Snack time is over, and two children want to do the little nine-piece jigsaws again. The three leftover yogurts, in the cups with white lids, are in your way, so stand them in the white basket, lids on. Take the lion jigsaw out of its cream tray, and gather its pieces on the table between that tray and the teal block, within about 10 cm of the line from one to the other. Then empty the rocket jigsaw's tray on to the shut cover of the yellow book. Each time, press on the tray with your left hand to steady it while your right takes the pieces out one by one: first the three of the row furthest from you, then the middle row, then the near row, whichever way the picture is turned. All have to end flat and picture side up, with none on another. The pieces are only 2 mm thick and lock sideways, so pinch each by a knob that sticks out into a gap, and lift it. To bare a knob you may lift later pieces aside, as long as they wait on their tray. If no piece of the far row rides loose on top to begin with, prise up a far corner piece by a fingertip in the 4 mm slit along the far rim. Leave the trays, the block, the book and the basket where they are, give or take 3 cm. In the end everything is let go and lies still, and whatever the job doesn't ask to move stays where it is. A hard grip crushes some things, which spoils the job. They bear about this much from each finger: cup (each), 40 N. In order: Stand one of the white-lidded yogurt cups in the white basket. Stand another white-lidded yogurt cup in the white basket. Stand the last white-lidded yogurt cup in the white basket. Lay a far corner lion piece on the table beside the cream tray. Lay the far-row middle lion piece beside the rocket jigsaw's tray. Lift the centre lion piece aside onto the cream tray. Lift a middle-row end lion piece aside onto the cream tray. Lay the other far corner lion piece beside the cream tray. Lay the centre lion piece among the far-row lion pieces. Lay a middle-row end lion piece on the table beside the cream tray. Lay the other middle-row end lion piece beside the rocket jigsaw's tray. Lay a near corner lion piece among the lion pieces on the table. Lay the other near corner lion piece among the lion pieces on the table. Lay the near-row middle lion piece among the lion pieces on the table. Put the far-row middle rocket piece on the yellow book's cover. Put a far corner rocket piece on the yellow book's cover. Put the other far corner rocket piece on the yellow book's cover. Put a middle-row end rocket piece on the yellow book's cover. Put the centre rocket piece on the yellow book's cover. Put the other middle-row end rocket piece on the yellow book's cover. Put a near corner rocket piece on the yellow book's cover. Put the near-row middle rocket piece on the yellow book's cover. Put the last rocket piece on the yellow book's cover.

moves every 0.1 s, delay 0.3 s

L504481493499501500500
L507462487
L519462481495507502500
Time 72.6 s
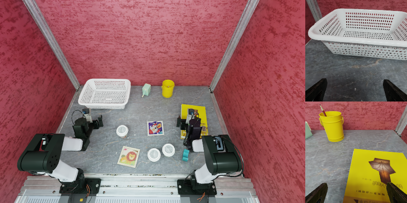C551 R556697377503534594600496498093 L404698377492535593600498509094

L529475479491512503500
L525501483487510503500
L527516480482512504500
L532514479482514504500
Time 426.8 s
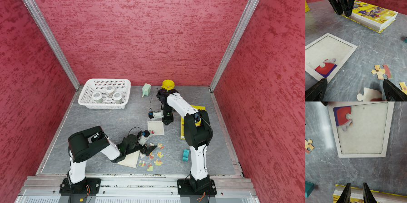C551 R520701364503600492498508600019 L502714342578540548555494417093

R477513501507505503500 L498509498497500503500
R482507504507504503500 L498509498497500503500
R484507505506503502500 L498509498497500503500
R487508503505502502500 L498509498497500503500
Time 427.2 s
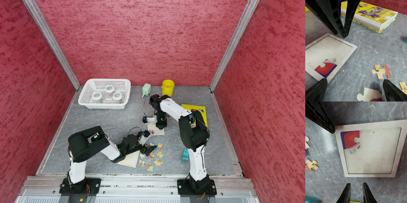C551 R513707361502600494500506600019 L502714342578540548555494417093

R487509501504502501500 L498509498497500503500
R489510500503501501500 L498509498497500503500
R489509501503501501500 L498509497497500503500
R490510501503501501500 L498509498497500503500
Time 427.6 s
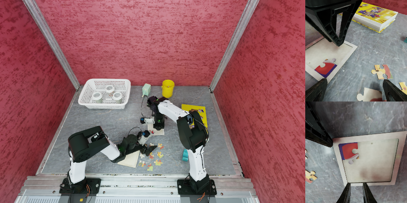C551 R510709361501600497502503600019 L502714342578540548555494417093

R490510500 L497509498497500503500
R490509500 L497509498497500503500
R492506501 L498509497497500503500
R493504501 L498509497497500503500
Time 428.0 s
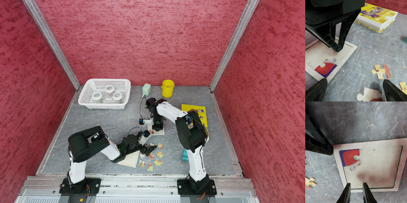C551 R508711360501600498502502600019 L502714342578540548555494417093

R495503501 L498509498497500503500
R495503501 L497509498497500503500
R495503501 L497509498497500503500
R495502501 L498509498497500503500
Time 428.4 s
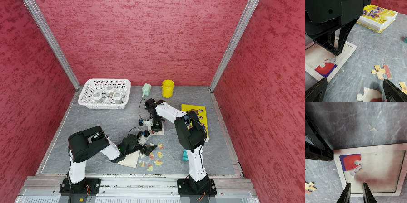C551 R507712360500600498502502600019 L502714342578540548555494417093

R496502501 L498509498497500503500
R498501501 L498509497497500503500
L498509498497500503500
L498509498497500503500
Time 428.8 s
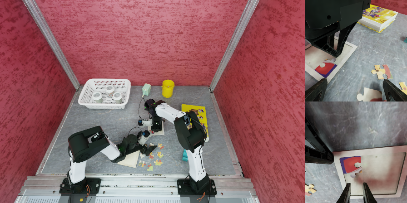C551 R506712360500600499502501600019 L502714342578540548555494417093

L497509498497500503500
L498509498497500503500
L498509498497500503500
L498509498497500503500
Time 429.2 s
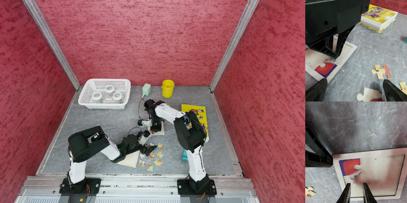C551 R506713360500600500503500600019 L502714342578540548555494417093

R498504498499499499500 L498509498497500503500
R497508495498499498500 L498509498497500503500
R497511494497499498500 L498509498497500503500
R499512495496499498500 L498509498497500503500
R501509497497500498500 L498509498497500503500
R501505499 L498509498497500503500
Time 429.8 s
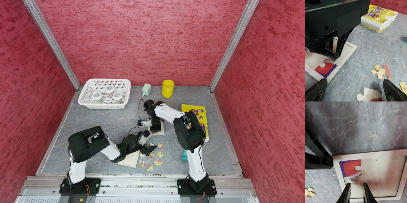C551 R505714359501600499502501600019 L502714342578540548555494417093

R501504499 L498509498497500503500
R501504499 L498509498497500503500
R501504499 L498509498497500503500
R501504499 L498509498497500503500
R501504499499500499495 L498509498497500503500
R501504499499500499495 L498509497497500503500
R501503500499500499492 L498509497497500503500
R501503501500500500493 L498509498497500503500
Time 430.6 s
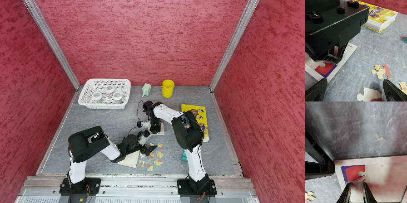C551 R505715358502600497502503600017 L502714342578540548555494417093

R500503502500500500495 L497509498497500503500
R500503501500500500495 L497509498497500503500
R500502501500500500495 L498509498498500502500
R500502501500500500495 L498509498498500502500
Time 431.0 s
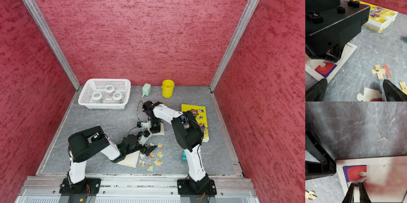C551 R505715358503600496502504600008 L502714342578541548555494417093

R500498502500500500505 L498509498498500502500
R500495502 L497509498497500503500
R500488502 L498509498497500503500
R499480502 L498509498497500503500
R500481502 L498509497498500503500
R500482501 L498509498497500503500
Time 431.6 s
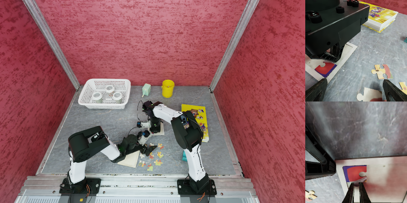C551 R505715358503600496502504600008 L502714342578541548555494417093

R500484501 L497509498497500503500
R500484501 L497509499497500503500
R500484501 L498509498498500503500
R499484501 L498509497497500503500
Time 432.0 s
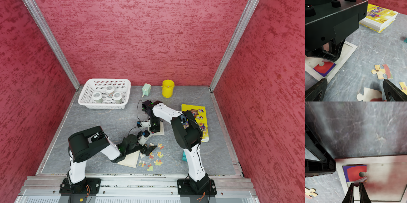C551 R505715358504600495502505600008 L502714342578540548555493417093

R499486501502500502500 L498509497497500503500
R499487501502500502500 L497509498497500503500
R499489502503500502500 L497509498497500503500
R498490502503500502500 L497509498497500503500
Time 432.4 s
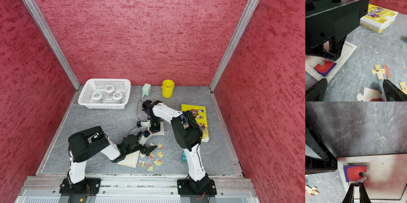C551 R505714358504600494502506600008 L502714342578540548555493417093

R498492502 L498509498497500503500
R499497501 L498509498497500503500
L498509498498500503500
R500502500 L498509498498500503500
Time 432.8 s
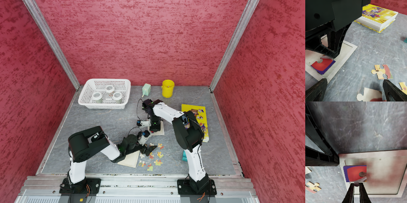C551 R505711359503600497502503600008 L502714342578540548555493417093

L498509498497500503500
L497509498497500503500
L497509498498500503500
L498509498497500503500
L498509498497500503500
L498509498498500503500
L498509498497500503500
L497509498497500503500
L497509498497500503500
R501502499 L498509498497500503500
R501502499 L498509497498501503500
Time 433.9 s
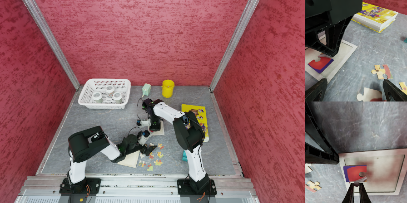C551 R505710359502600497502503600008 L502714342578540548555493417093

R512491501499503500500 L498509497498500503500
R522480503499506500500 L498509497497500503500
R525476503499507500500 L498509498497500503500
R534479504500509500500 L497509499498500503500
R538486504500510500500 L497509498498500503500
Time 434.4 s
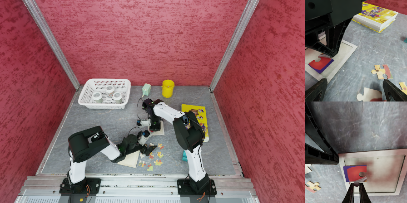C551 R506710359502600497503503600008 L502714342578540548555493417093

R542494503499511499500 L497509498497500503500
R545498504498512499500 L498509498497500503500
R545499505499511499500 L498509498498500503500
R543497506500510500500 L498509497497500503500
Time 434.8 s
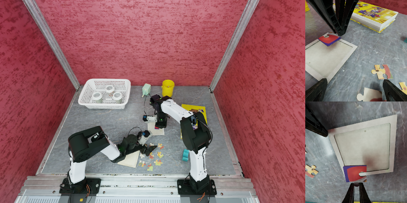C551 R518705362502600498515502599008 L502714342578540548555493417093

R542496507501510500500 L497509498497500503500
R542496509502510500500 L497509499498500503500
R541497509502510500500 L497509498498500503500
R542498509501510500500 L498509497497500503500
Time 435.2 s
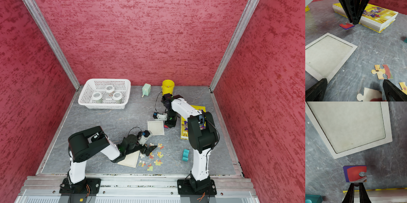C551 R533705364502600496529503596008 L502714342578540548555493417093

R542497509501509500500 L498509498497500503500
R542497509501509500500 L497509498498500503500
R542497509501509500500 L497509498498500503500
R542497510502509500500 L498509498497500503500
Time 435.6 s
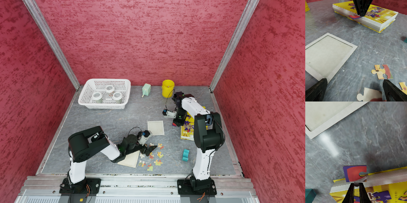C551 R547705366502600496542503591008 L502714342578540548555493417093

R541497511502509500500 L497509498497500503500
R542498513502509500500 L497509498498500503500
R542499515501510499500 L498509498498500503500
R542502514500510500500 L498509497497500503500
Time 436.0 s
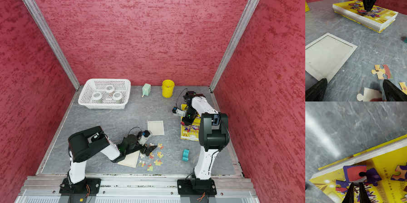C551 R561705367501600497554502584008 L502714342578540548555493417093

R533510509498507500500 L502495501501500497500
R523515504497504500500 L506482505505500492500
R512515502497502500500 L507479505506500491500
R506511503 L510469506508500487500
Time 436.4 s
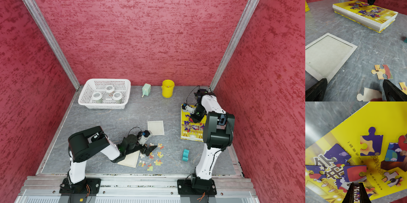C551 R574703372501600500564499577008 L502714342578540548555493417093

R503508504 L511461507510501485500
R503507503 L512455508511500483500
R503507503 L513451509512501482500
R503507503 L514450508513501482500
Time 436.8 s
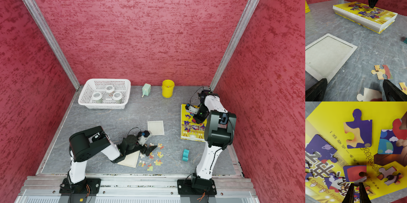C551 R577705372501600499566500575008 L502714342578539549555493417093

R503507502 L514450508513501483500
R503505502 L514451508512501483500
R502501503500499500514 L514451508512501483500
R502499503501499500511 L513451508512501483500
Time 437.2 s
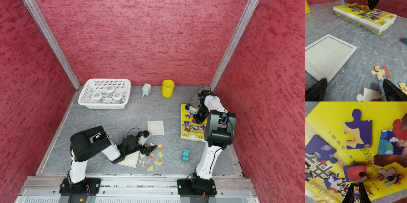C551 R577707372501600498566501575008 L502713342579537549555493417093

R501499502501499500507 L514451508513501484500
L514451508513501484500
L513452508512501484500
L513452509512501484500
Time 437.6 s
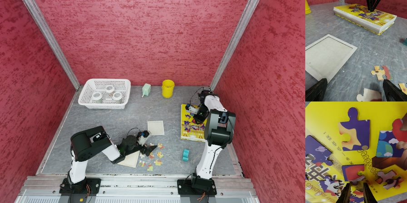C551 R577707373501600498565501576019 L502713342579537549555492417093

R499497499 L513453508512501484500
R499494499 L512453508512500485500
R499492499 L511454509512500485500
R499489499 L510456510512499486500
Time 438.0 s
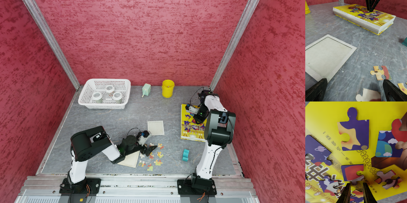C551 R578707373501600498565501576019 L502713341580537548554492416093

R499488497 L508460509511499487500
R499487496 L507466506509499489500
R499489495 L504474505507499492500
R499491495 L502483504505499495500
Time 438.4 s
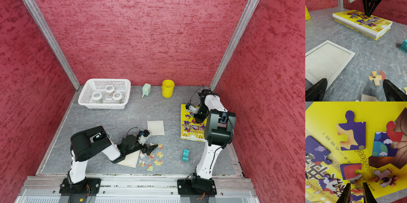C551 R578705374502600499565500576019 L504708343582530549553492416093

R499493495 L501490503504499497500
R499494496 L500496502
R499494497
R499494497 L499503501
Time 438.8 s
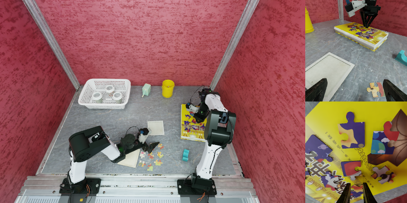C551 R578704373501600498565500576019 L505702344584521550553493415093

R499494498 L499504500
R499495499 L499504500
R500495500 L499504500
R500495501 L499504500
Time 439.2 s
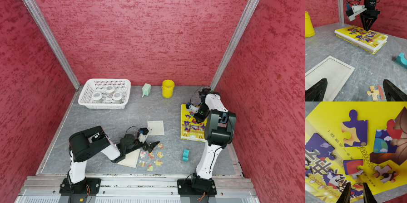C551 R578704372501600497565502576019 L506701344584520551553494415093

R500496501 L500504499
R500498501 L500504499
L500504499
L499504500
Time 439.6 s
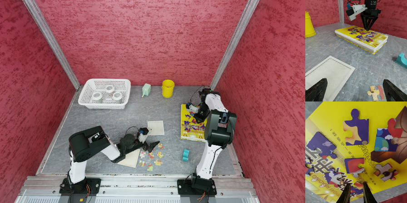C551 R577703372501600497565501576019 L505701344584520551553494416093

L499504500
R499484500500502500540 L489485496
R498467499501504501540 L479467492498500502500
R496462497502509501540 L467462488496500507500
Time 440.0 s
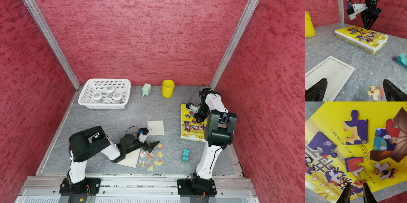C551 R577702372501600498565501576019 L505701344584520551553494416093

R494467493502514503536 L460466489493499512500
R493480489500514504527 L463493489490500516500
R492486490500516505509 L460517485486501522500
R491487492501517505500 L457529482483501526500
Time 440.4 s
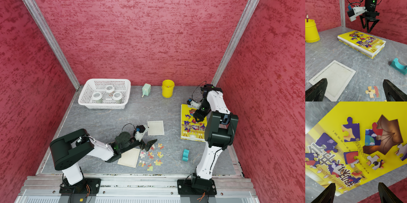C551 R578692373502600502569497573085 L499684343583517553555495417093

R491486493502517504500 L458526481484501524500
R491483494503517504500 L456517480485501523500
R491484494502517504500 L458513481485502522500
R491487494502516505500 L461509483486502520500
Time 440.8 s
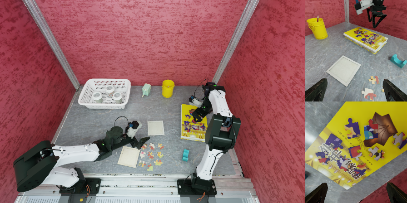C551 R576687371500600504578498562093 L487681340577535553557497418093

R492492497501512504500 L472508485489502515500
R493493498501510504500 L476510484490502513500
R493494499501509503500 L478510485490502512500
R493493500502509503500 L478503488492502510500
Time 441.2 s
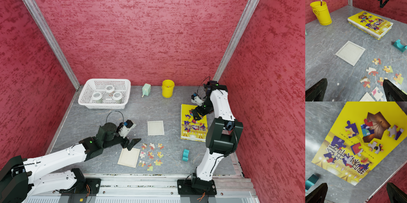C551 R575682369498600507587498550093 L476680337570551550559499419093

R494492500502508502500 L482497490494501507500
R494493501502506502500 L485497490495502505500
R494494501502505502500 L487498491495502505500
R494496501502505502500 L488498492495501504500
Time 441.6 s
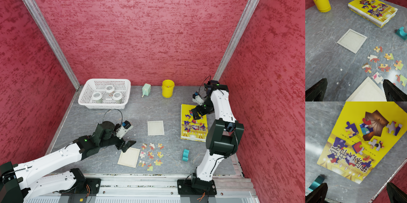C551 R574680368498600508590499543093 L470682335564561546559500419093

R495496501502505502500 L490496493496501503500
R495496501501505502500 L490495493496501503500
R495498501501504502500 L492495494497501502500
R495499502501502502500 L495495495
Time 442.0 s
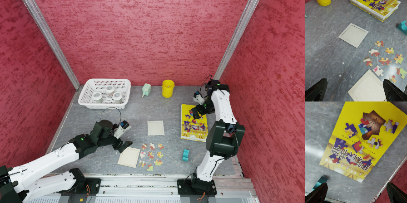C551 R574678368498600510592498539093 L467682333561566544559500419093

R495499503 L497496495
R495500503 L498496496
R496500503 L499495497
R496500503 L500495498
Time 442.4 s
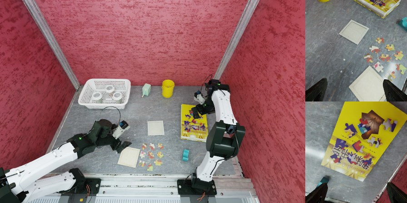C551 R574677367497600510593499536093 L465682332559569543559500419093

R497500503 L500496499
R497500502
R498500502
R498500501
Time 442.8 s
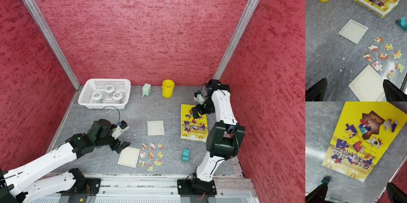C551 R573677367496599510593500536093 L465681332560568542558499419093

hold
hold
hold
hold
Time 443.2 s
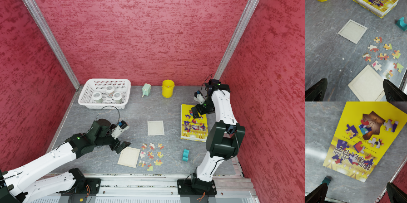C551 R573677367496599510594500535093 L465681332560569541558499419093

hold
hold
hold
hold
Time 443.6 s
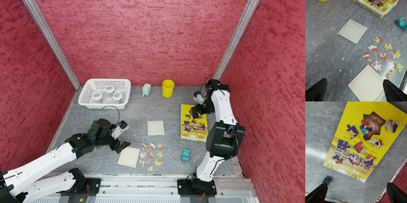C551 R573677367496599510593500536093 L465681332560569541558499419093

hold
hold
hold
hold
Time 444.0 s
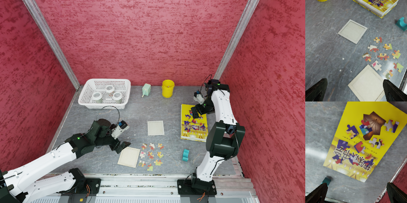C551 R573677367496599510593500536093 L465681332560569541558499419093

hold
hold
hold
hold
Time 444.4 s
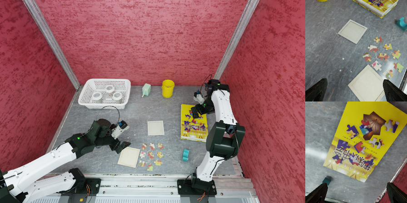C551 R573677367496599510593500536093 L465681332560569541558499419093

done
